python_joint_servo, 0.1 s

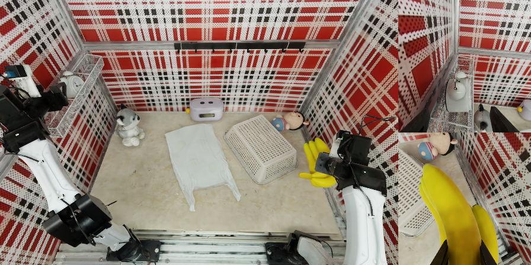R joints -19 58 69 -60 8 0, 249 -408 278, 57 -33 -76, -39 -92 11, 32. L joints 42 89 105 -21 36 0, 396 536 497, 99 11 -9, 12 -99 5, 75. Camera -104 40 893, 62 2 -78, 2 -100 -1
right.servo_j([-0.324, 1.014, 1.205, -1.054, 0.135, -0.005])
right.gripper.move(0.032)
left.servo_j([0.740, 1.559, 1.831, -0.374, 0.625, 0.005])
left.gripper.move(0.075)

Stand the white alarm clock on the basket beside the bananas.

right.servo_j([-0.195, 1.102, 1.252, -1.022, 0.256, 0.145])
right.gripper.move(0.000)
left.servo_j([0.710, 1.604, 1.785, -0.338, 0.581, 0.002])
left.gripper.move(0.076)
